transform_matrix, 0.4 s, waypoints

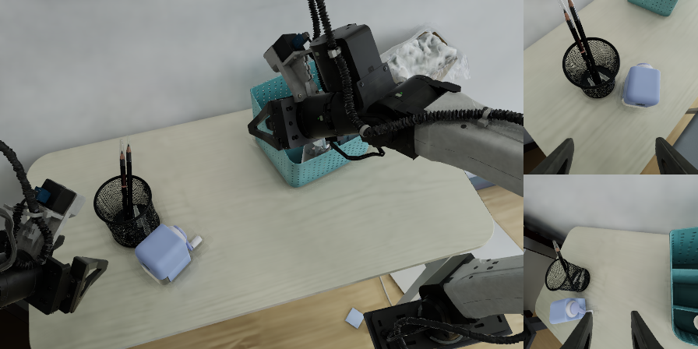R 297 -104 195, 50 60 -62, 40 -80 -44, 35. L 174 182 151, 47 -48 -74, -68 -73 4, 74. Camera -119 1 739, 52 -13 -85, -23 -97 1
right matrix: 0.764 0.405 0.502 0.297 0.030 -0.800 0.599 -0.104 0.644 -0.443 -0.624 0.195; gripper: 0.035
left matrix: 0.560 -0.682 0.470 0.174 -0.490 -0.730 -0.476 0.182 0.668 0.037 -0.743 0.151; gripper: 0.074

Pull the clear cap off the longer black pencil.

right matrix: 0.664 0.619 0.421 0.315 -0.065 -0.512 0.856 0.035 0.745 -0.596 -0.300 0.152; gripper: 0.034
left matrix: 0.389 -0.797 0.462 0.168 -0.516 -0.604 -0.608 0.119 0.764 -0.002 -0.646 0.103; gripper: 0.073
